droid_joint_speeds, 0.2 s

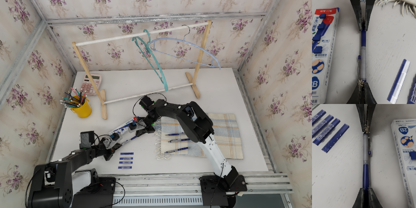R joints 44 136 96 -39 -46 -74, 258 109 14, -40 60 -69, 84 54 -2, 8. L joints 6 68 7 -2 43 52, 194 209 17, 41 -64 -65, -84 -54 0, 5. Camera -129 -7 923, 54 1 -84, -1 -100 -2

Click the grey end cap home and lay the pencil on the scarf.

[0.00, 0.00, 0.01, 0.00, 0.00, 0.00, 1.00, 0.04, 0.10, -0.05, 0.18, 0.09, 0.02, 1.00]
